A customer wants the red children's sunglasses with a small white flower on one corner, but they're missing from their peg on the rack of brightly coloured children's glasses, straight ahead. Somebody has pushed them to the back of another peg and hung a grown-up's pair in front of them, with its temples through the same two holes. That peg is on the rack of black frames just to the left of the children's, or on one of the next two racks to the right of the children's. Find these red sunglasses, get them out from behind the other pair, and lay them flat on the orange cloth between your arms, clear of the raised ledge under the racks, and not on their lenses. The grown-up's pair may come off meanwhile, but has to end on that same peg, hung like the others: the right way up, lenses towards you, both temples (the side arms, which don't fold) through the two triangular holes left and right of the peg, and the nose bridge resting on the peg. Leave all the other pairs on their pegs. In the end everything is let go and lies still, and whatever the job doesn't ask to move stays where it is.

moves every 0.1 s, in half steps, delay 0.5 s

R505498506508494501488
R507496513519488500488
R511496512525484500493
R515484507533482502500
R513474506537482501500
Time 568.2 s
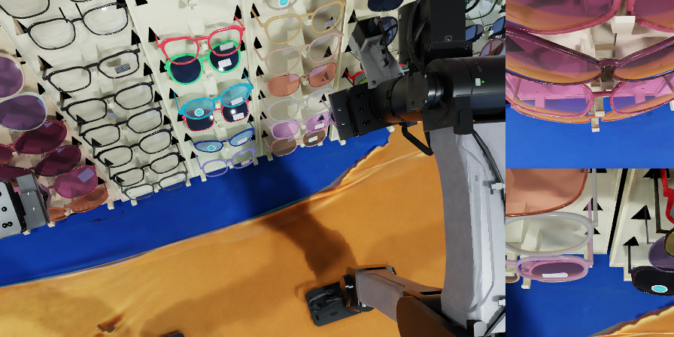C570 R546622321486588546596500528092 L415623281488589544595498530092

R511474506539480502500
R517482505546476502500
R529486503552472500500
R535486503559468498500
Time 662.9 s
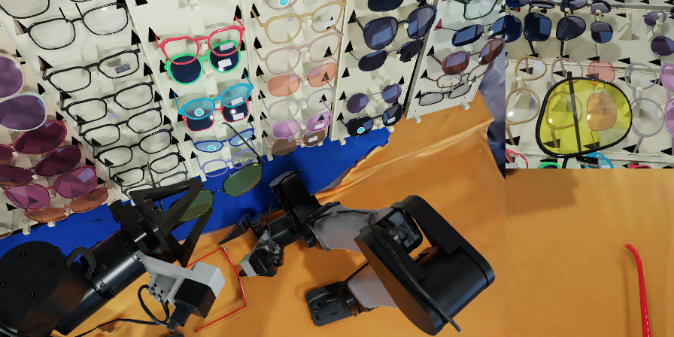C570 R491686269414533461450461577077 L487603278573517566514591462045

R513474512501498504500
R519466519502498507500
R526462523497504501500
R529458522493508496500
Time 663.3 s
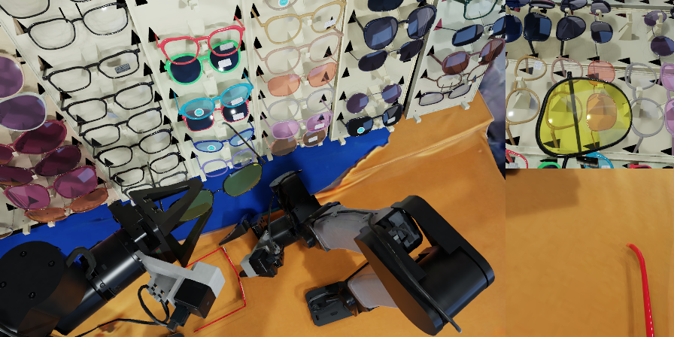C570 R492687269415534460449462578077 L487603278573517566514591462045

R523440514490516491500
R518426508490522486500
R520416504491528482500
R525416508488532479500
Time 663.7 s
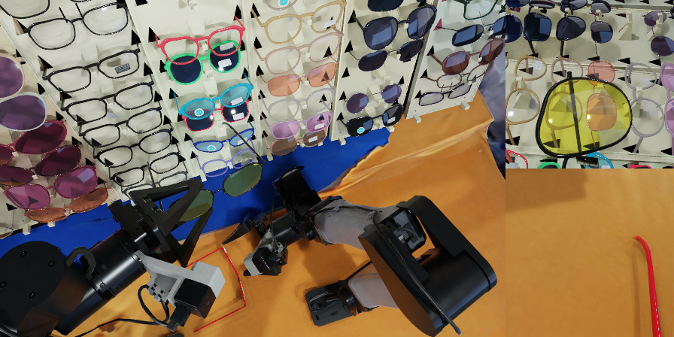C570 R495686271416536460448464578077 L487603278573517566514591462045

R540426519487538481500
R556436528488542486500
R566446538490548491500
R568446538494548494500
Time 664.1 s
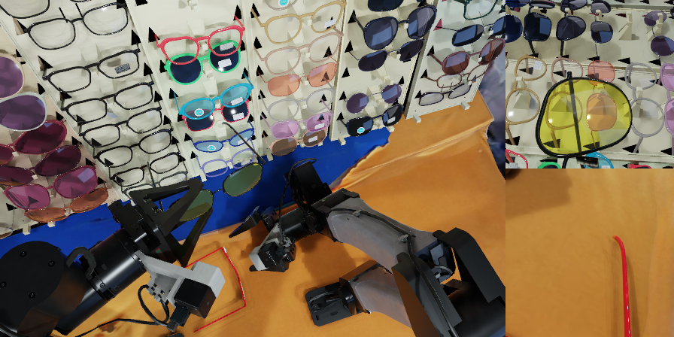C570 R498676272414539467453464580077 L487603278573517566514591462045

R549458524497532497500
R546454527501532498500
R549450532503534499500
R539452529504530499500
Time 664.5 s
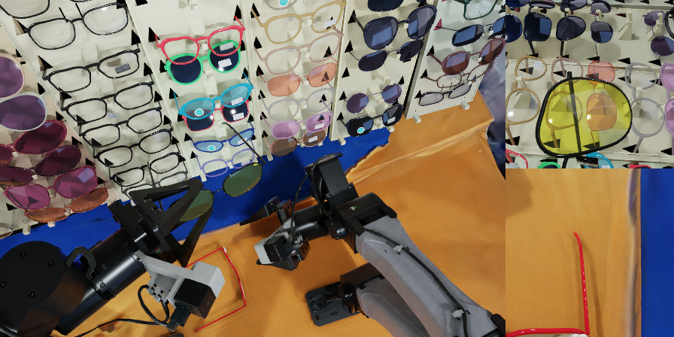C570 R505665276411543485469468590077 L487603278573517566514591462045

R541444530507532498500
R545442529507534498500
R542448528507532498500
R543444528509534499500
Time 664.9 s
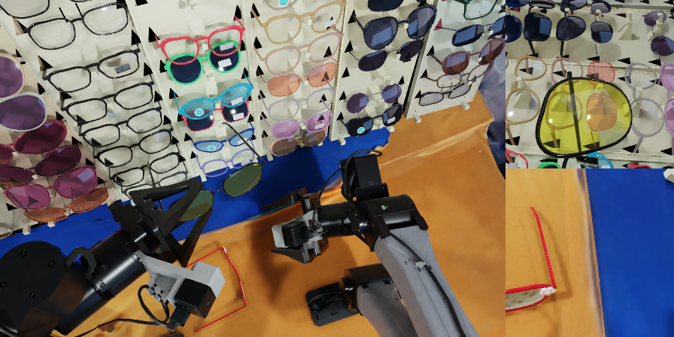C570 R513660282410544502488471595077 L487603278573517566514591462045

R547442525507536498500
R541448523507532498500
R545444523509532497500
R550442522507534498500
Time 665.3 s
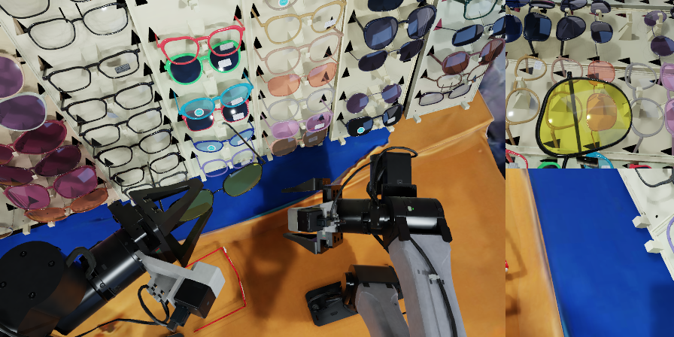C570 R520653287413544521506468594077 L487603278573517566514591462045

R544448520507532498500
R546444519508534496500
R549442518507536498500
R547446517507532498500
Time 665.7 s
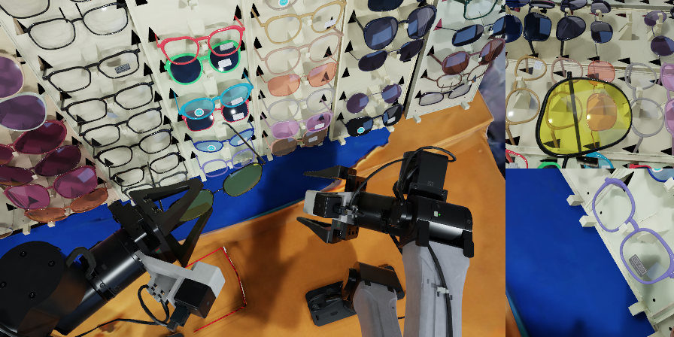C570 R526646291418544535521466592077 L487603278573517566514591462045

R551444518507534498500 L502500501498498499500
R552442514507536498500 L503502503
R548446513506532500500 L503502503496498499500
R552444514506534500500 L518500510489502496500
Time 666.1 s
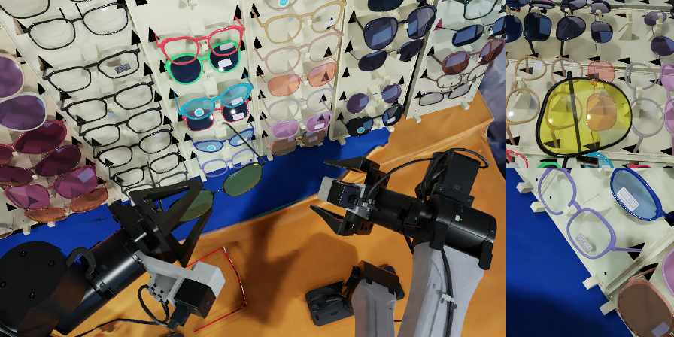C570 R535639295427544552537463585077 L487603278573517566514591462045

R558444514504536501500 L533500517479506493500
R553446512506532502500 L534496517479506493500
R557444512506534502500 L548488521473508492500
R560444510505534504500 L563478520468512490500
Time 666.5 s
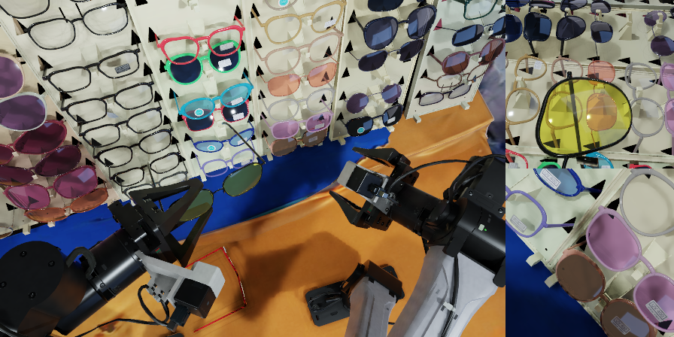C570 R543631298439543567552458574077 L487603278573517567514591462045

R558444510505534504500 L564470516469514490500
R559444506507532504500 L567466519474514490500
R558446504507530504500 L568470517476514490500
R562444503509532505500 L579468516478516491500
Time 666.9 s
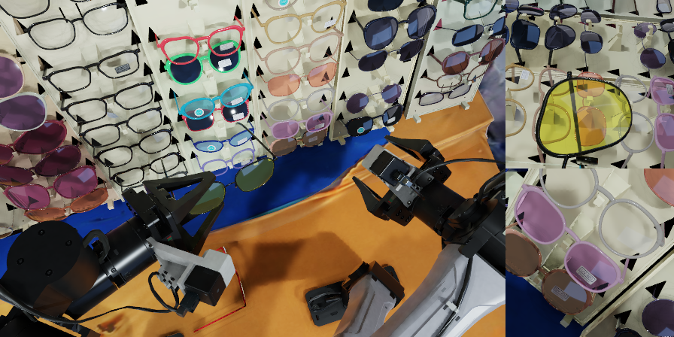C570 R552625300452543576562456564077 L492605282576522562514587452045

R544452501509524505500 L564474510482514492500
R538454499509522505500 L562476511488514492500
R538452499510520503500 L562478511492514493500
R547448498511522504500 L572474517494518492500
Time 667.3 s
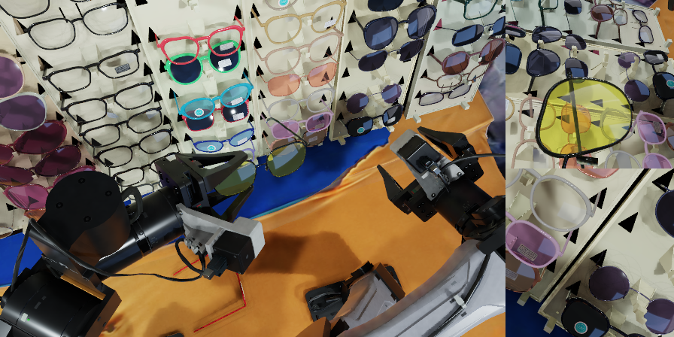C570 R562619301467542584573455551077 L503600287581526553513580441045

R549450499511524504500 L577472520497518491500
R537456497511518504500 L577472522501518490500
R526460498510514501500 L579470523506518487500
R521460498511512499500 L579468523511518487500
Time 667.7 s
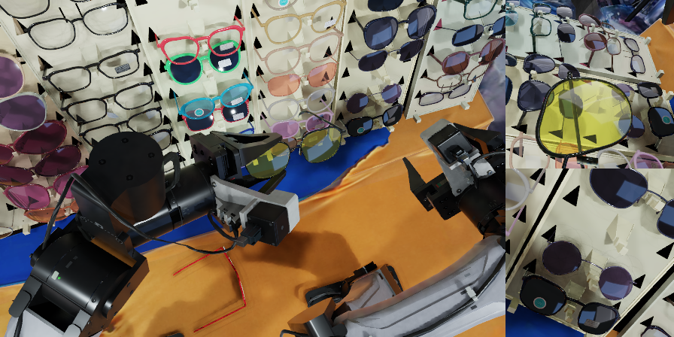C570 R570614300478542588579454541077 L513597290584527547512575435045

R520462498511510499500 L580470525512518487500
R513466498511508499500 L585474529515518486500
R508470501511504499500 L588480532519518485500
R502474501509502499500 L592486533521518486500
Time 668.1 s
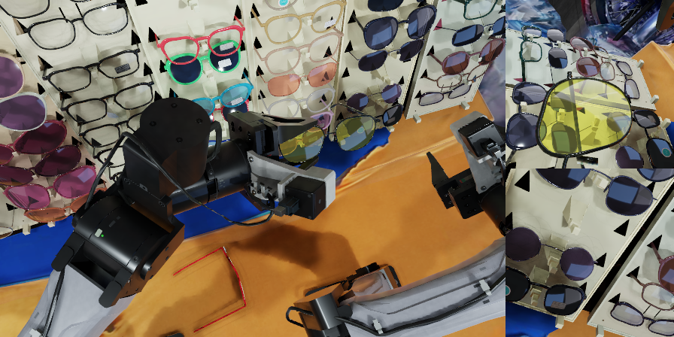C570 R577611300487541590583454533077 L524596295588527540508573433045

R499474502509502499500 L574484523519516487500
R500474500509502499500 L572486523523514488500
R498474499509502499500 L574490523527516488500
R500474500509502499500 L583498528531516487500
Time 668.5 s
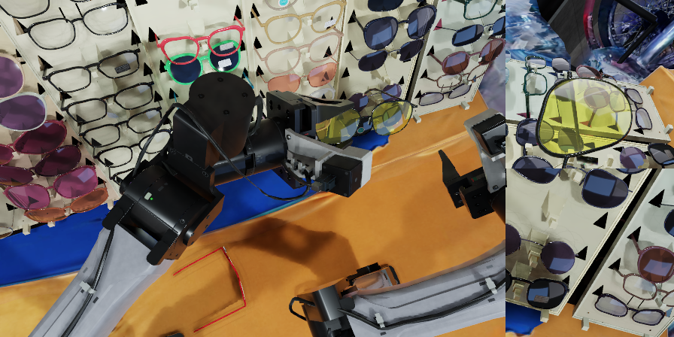C570 R579610299490540591584454529077 L535596301591522535507576435045

R497474501509502499500 L571502522526514489500
R497474501509502499500 L565514514523512493500
R497476501509502499500 L556510507521510492500
R499476502509502499500 L556506503522510490500
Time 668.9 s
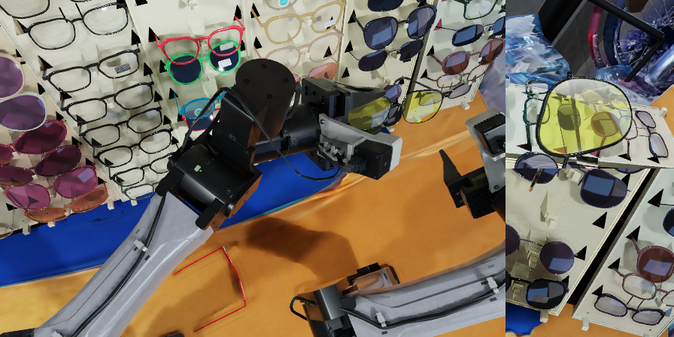C570 R580610299490540591584454529077 L546598307593516532507579440045

R499476502509502499500 L546504502518508491500
R501476503509502499500 L536510499513506493500
R501476503509502499500 L529512494510504495500
R501476503509502499500 L526518489507504498500
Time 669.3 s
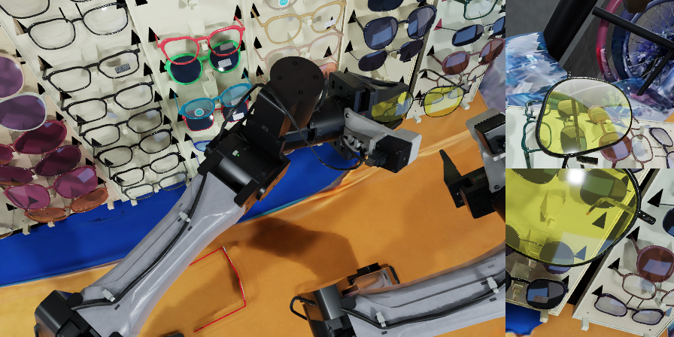C570 R580610299490540591584455529077 L555603311595513528505583445045

R499476502509502497500 L526532491
R499476502509502497500 L525540495
R501476503509500497500 L522542496
R501478503509500499500 L520542496
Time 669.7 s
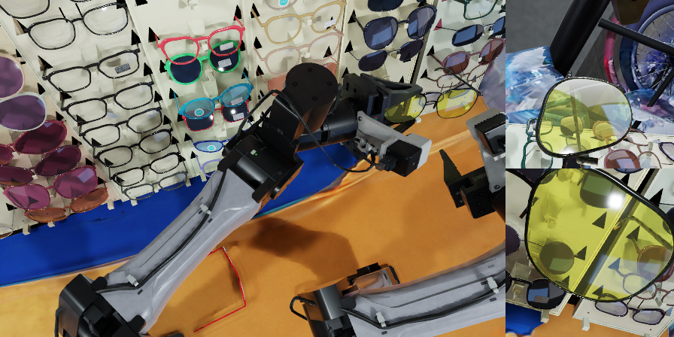C570 R580610299490540591584455529077 L559604311596508527507586449045

R501478503509500499500 L520544496499502504500
R499476502509500497500 L518538497
R499476502509500497500 L515530500
R497476501509500497500 L515530500
